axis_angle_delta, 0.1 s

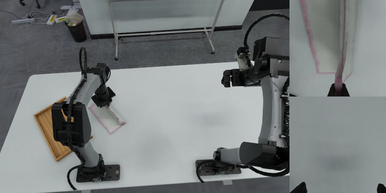R 273 -328 318, 47 -2 -88, -2 -100 1, 93. L 306 241 123, -1 0 -100, 59 -80 0, 9. Camera -150 46 891, 54 0 -84, -5 -100 -3

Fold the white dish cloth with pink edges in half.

left position: 0.1 0.1 -0.2; rotation: 0.33 -0.48 -0.81 0.3; gripper: 0.0
